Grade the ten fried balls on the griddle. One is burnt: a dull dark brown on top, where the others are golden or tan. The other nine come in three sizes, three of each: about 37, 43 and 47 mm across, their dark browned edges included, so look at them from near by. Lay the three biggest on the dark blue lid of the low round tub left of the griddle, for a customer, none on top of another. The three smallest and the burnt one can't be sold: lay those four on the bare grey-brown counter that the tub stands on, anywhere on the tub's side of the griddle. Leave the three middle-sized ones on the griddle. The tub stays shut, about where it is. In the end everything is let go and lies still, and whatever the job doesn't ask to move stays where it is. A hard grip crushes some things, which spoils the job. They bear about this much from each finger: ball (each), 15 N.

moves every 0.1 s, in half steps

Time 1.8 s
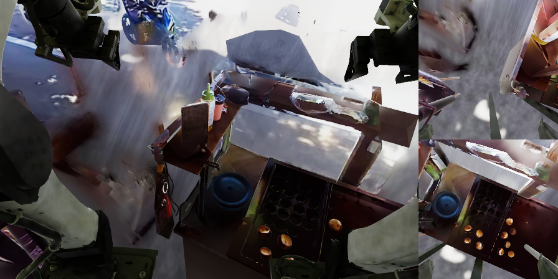C544 R578564361505587550600496496092 L442565370504588548600500492092

R495522495
R489542491
R476578479496500499500
R466596469498502500500
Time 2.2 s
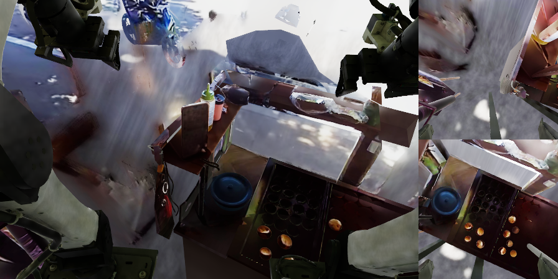C544 R575574360504588548600497498092 L442565370504588548600500492092

R460618463496504501461
R463630461494508501461
R463636461492508501481
R465638461492510501500
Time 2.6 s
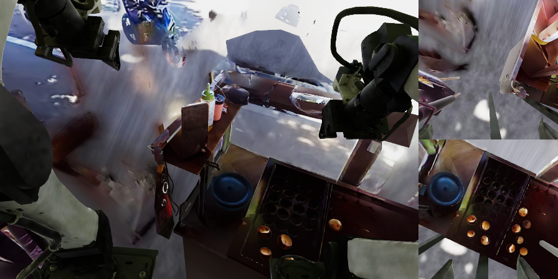C544 R568598354503590543600497499053 L442565370504588548600500492092

R465636461492510501500
R467636461492512501500
R467636461492512501500
R466638463490512501500
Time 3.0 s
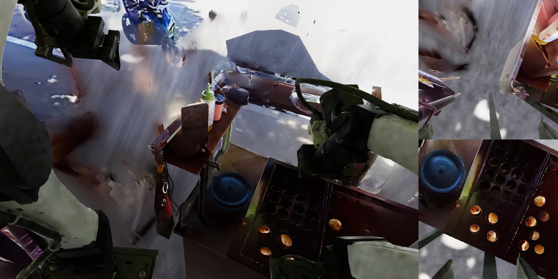C544 R560623348502592538600498499053 L442565370504588548600500492092

R466638463490512501500
R469642462488514500500
R471646458486514500500
R475646459486514498500
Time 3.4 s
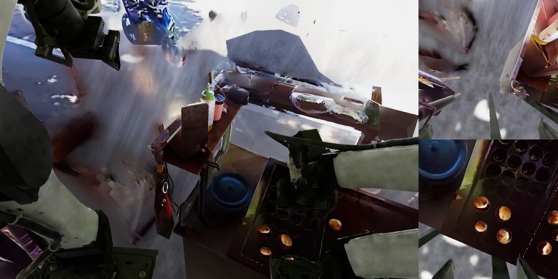C544 R553648344502594535600499497053 L442565370504588548600500492092

R479648459486514498500
R483650458484514498500
R489644458484512498500
R495640461484510496500
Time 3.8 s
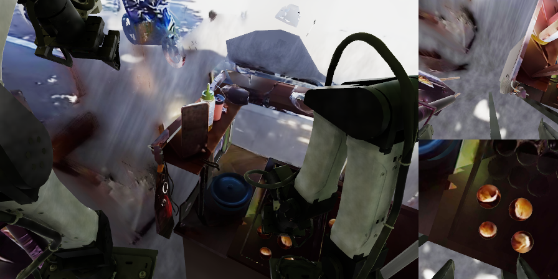C544 R549674339501596529600500494053 L442565370504588548600500492092

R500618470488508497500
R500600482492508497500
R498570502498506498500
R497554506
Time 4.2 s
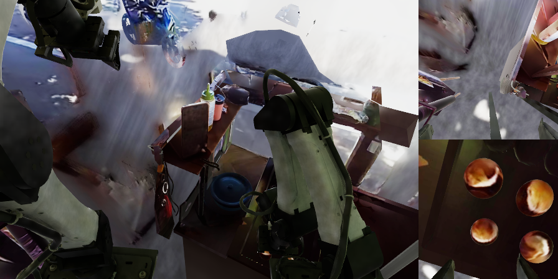C544 R549690335503597523600499492053 L442565370504588548600500492092

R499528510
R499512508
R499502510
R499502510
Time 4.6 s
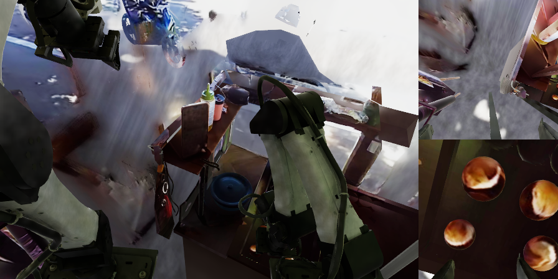C544 R548692336503597523600499491053 L442565370504588548600500492092

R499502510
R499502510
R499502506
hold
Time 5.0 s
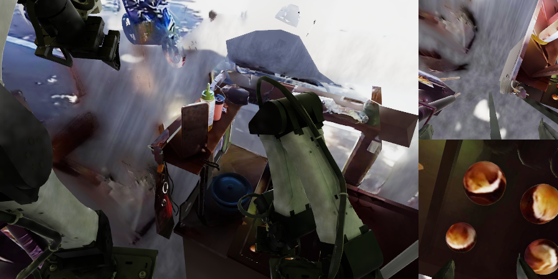C544 R548693337504597525600498491053 L442565370504588548600500492092

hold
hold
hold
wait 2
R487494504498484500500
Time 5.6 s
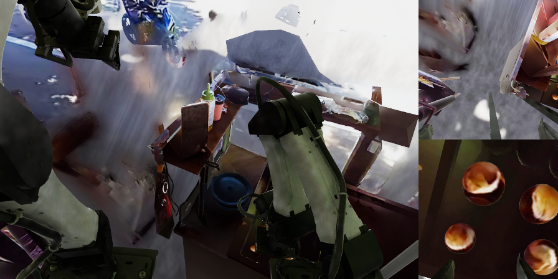C544 R548693337504597525600498491053 L442565370504588548600500492092

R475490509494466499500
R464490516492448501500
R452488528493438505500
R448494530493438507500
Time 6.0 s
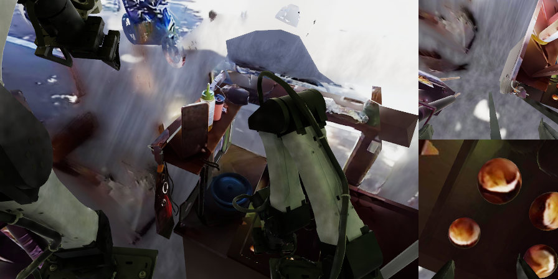C544 R546693337503598519599494512053 L442565370504588548600500492092

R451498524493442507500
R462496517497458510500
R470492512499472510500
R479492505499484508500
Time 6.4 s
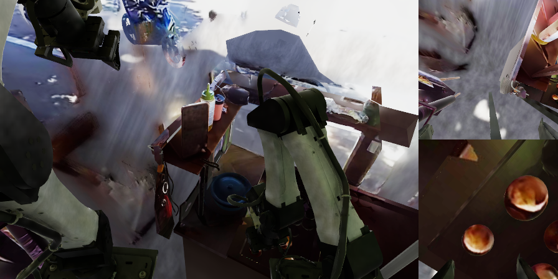C544 R542694339499599517595495530053 L442565370504588548600500492092

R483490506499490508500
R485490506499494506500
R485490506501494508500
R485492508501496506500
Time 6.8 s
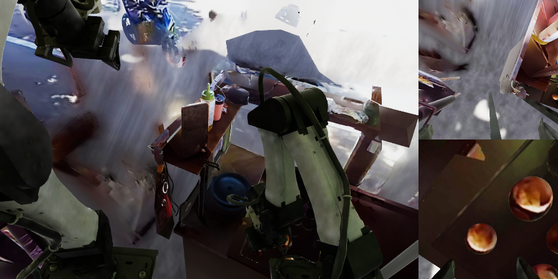C544 R542694339498599516594497533053 L442565370504588548600500492092

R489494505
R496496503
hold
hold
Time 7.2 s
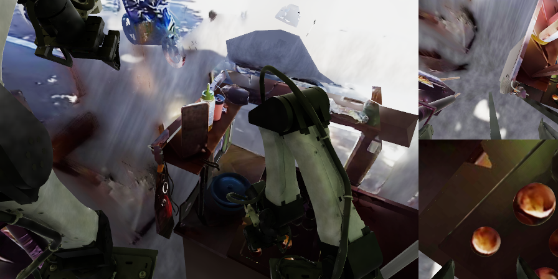C544 R540693340496599516594498534053 L442565370504588548600500492092

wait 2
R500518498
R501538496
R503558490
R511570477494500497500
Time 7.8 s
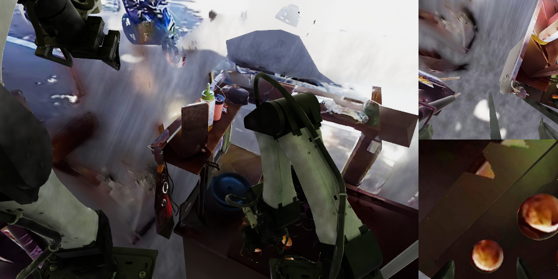C544 R539698341495598519594499534053 L442565370504588548600500492092

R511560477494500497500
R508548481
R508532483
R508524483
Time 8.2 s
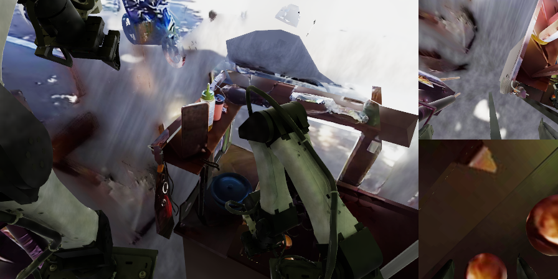C544 R540704341495598518594499534053 L442565370504588548600500492092

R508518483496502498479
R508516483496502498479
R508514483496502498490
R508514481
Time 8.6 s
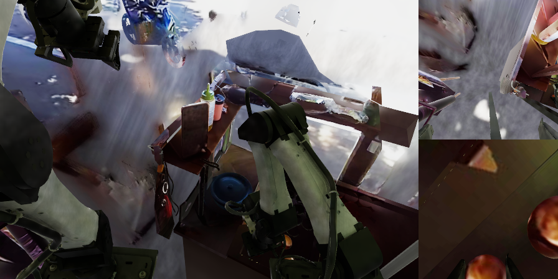C544 R540704341495598518594499534033 L442565370504588548600500492092

R508512481
R508510483
R505496495
R502482502
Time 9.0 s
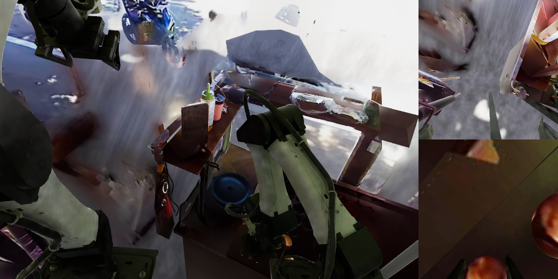C544 R540705340495598517594499534033 L442565370504588548600500492092

R499458506
R496436514
R494426517
R496430514506500503500
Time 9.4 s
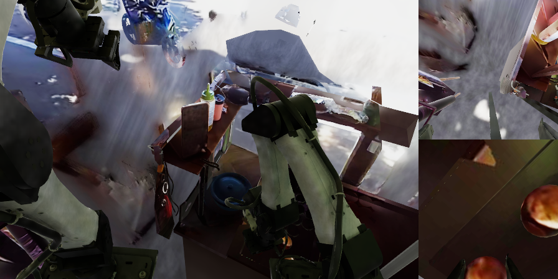C544 R540698340496599516594499534033 L442565370504588548600500492092

R499452508
R499472504
R499486504
R499486504
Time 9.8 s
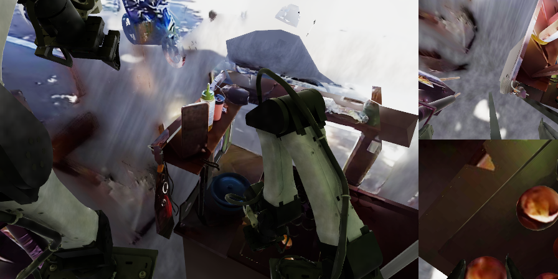C544 R540694340496599516594499534033 L442565370504588548600500492092

R499486504
R499486504
R499490506
R499494504
